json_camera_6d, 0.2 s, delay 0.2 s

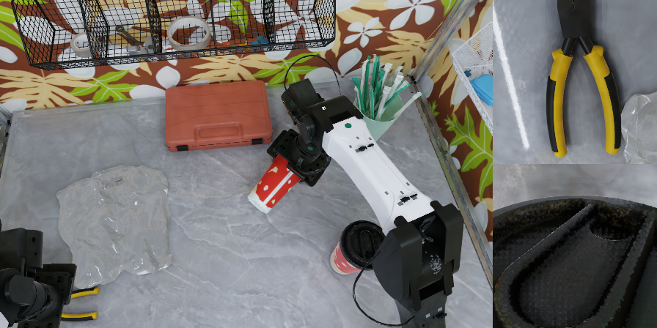R 95 11 793, -21 37 90, 78 62 -8, 76. L -354 275 674, -8 43 90, -1 -90 43, 90. Camera 799, 0 -44 -90
{"right": {"position": [0.095, 0.011, 0.793], "rotation": [0.592, -0.687, 0.422, 0.779, 0.622, -0.079], "gripper": 0.076}, "left": {"position": [-0.354, 0.275, 0.674], "rotation": [-0.997, -0.030, -0.076, -0.005, -0.903, 0.430], "gripper": 0.090}}

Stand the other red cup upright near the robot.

{"right": {"position": [0.095, 0.004, 0.784], "rotation": [0.591, -0.693, 0.413, 0.777, 0.627, -0.059], "gripper": 0.074}, "left": {"position": [-0.353, 0.275, 0.674], "rotation": [-0.996, -0.030, -0.078, -0.007, -0.903, 0.429], "gripper": 0.091}}
